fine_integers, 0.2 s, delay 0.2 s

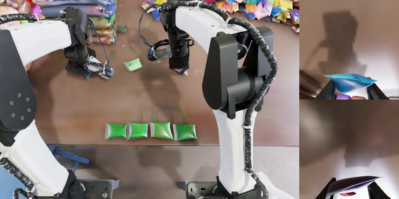R 440 -117 47, 1 -23 -97, 99 -10 3, 49. L 422 256 44, 22 23 -95, -95 28 -15, 48. Camera 55 1 565, 42 0 -91, 2 -100 0
44023,-11658,4653,21933,19809,-2262,4899,42186,25573,4389,-17115,22449,741,4830

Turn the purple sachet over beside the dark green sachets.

43833,-11631,5542,23086,19661,-1015,4482,42108,25428,5278,-18332,21959,-757,4354
